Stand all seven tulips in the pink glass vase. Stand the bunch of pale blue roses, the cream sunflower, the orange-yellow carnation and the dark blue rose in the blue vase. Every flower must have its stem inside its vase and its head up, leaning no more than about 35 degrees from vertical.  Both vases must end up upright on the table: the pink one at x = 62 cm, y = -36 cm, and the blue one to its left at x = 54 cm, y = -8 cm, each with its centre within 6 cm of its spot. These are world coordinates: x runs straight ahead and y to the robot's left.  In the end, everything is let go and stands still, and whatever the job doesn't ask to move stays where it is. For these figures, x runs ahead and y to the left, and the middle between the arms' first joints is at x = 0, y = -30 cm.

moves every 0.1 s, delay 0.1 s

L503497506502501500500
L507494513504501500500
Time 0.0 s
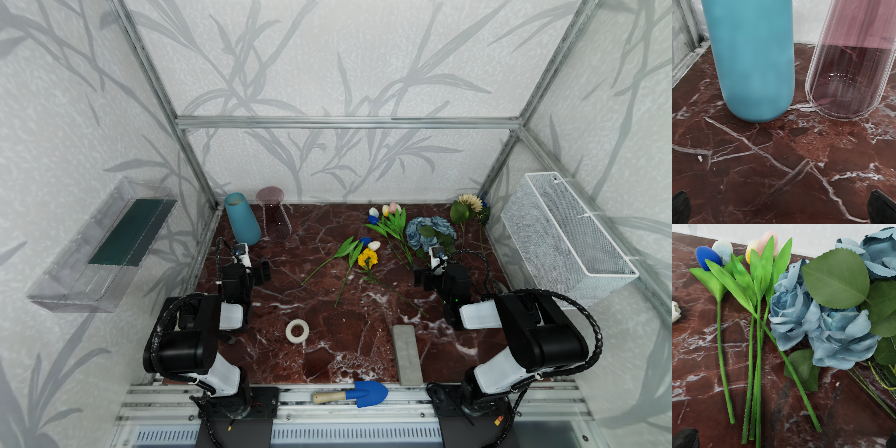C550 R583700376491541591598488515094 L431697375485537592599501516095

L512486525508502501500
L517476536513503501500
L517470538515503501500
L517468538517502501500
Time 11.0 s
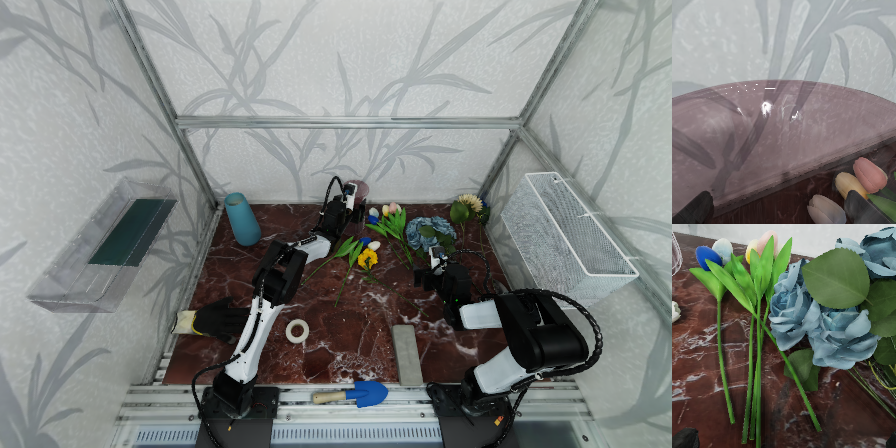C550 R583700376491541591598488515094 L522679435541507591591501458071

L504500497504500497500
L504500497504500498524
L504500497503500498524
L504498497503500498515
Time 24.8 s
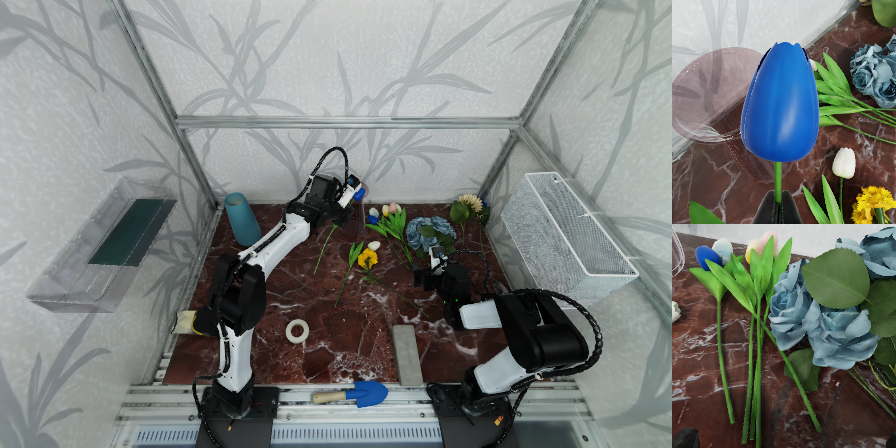C550 R583700376491541591598488515094 L514659406550554567574514434003

L501422511520499483500
L499409513523498480500
L500417510522499483500
L501423507520500486500
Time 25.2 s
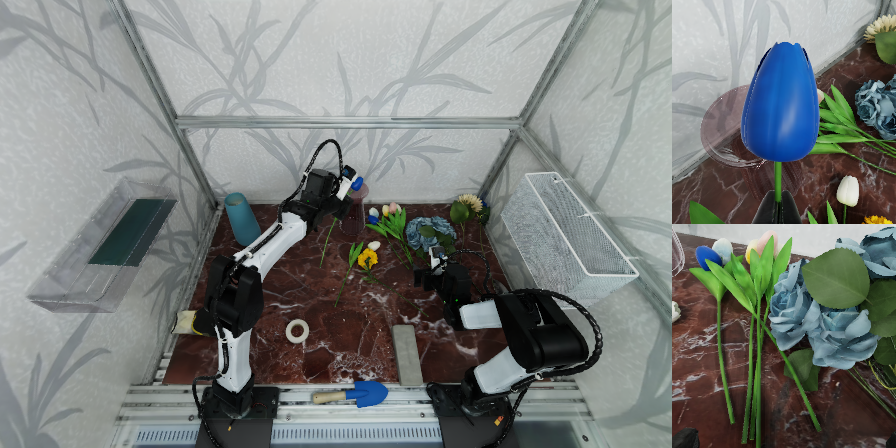C550 R583700376491541591598488515094 L513653409552547572577511437003

L499409509524499483500
L499413507523499484500
L499418506522500486500
L499428502519501489500
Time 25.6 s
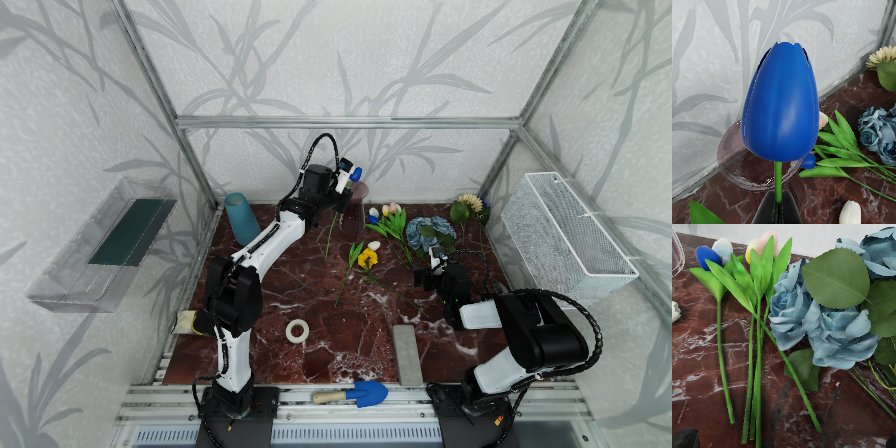C550 R583700376491541591598488515094 L513646411553538576580509440003

L496414506523498485500
L496417505522499486500
L496421504522499487500
L493410508524497484500
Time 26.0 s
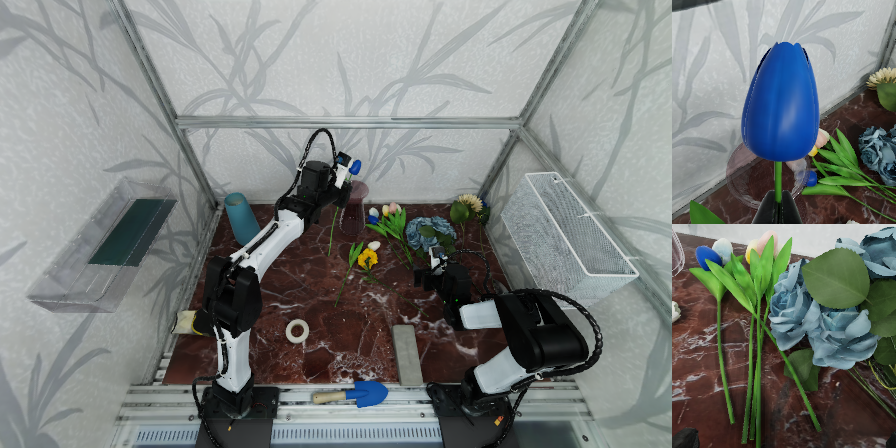C550 R583700376491541591598488515094 L513641413553532578581507442003

L494418505523497485500
L495422504522498487500
L492419507524496485500
L493425505521497487500
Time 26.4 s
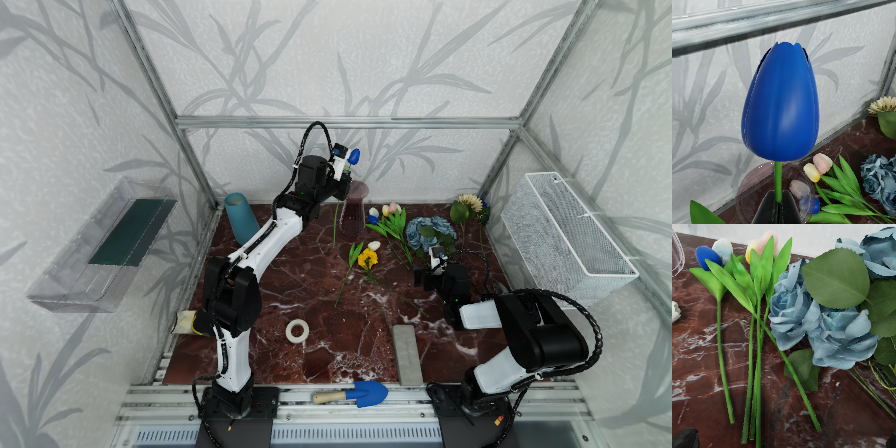C550 R583700376491541591598488515094 L513633415553523581583505444003

L490412510526495483500
L491424508523496485500
L490425513525494483500
L489428517526493481500
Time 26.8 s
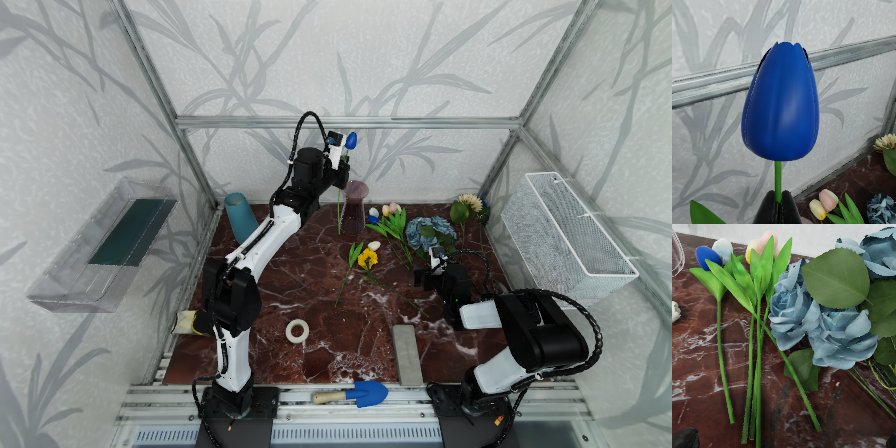C550 R583700376491541591598488515094 L511620417551509585585503448003

L488429522529492479500
L485430522531491478500
L484436516529492480500
L485442508527493483500
